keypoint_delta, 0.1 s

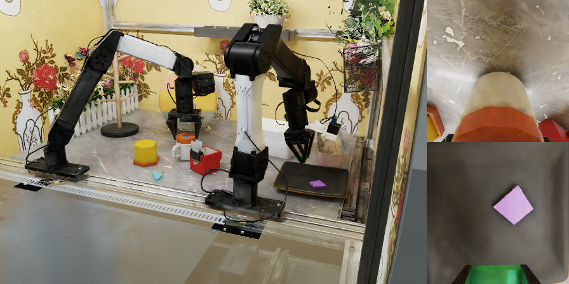R 265 442 1091, 22 97 -13, -43 -3 -90, 43. L -91 448 1282, 2 100 0, 99 -2 -15, 68. Camera 528, 0 34 94, 100 0 0

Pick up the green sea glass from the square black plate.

R500500500497500494503500506 L502498500483502504504497500
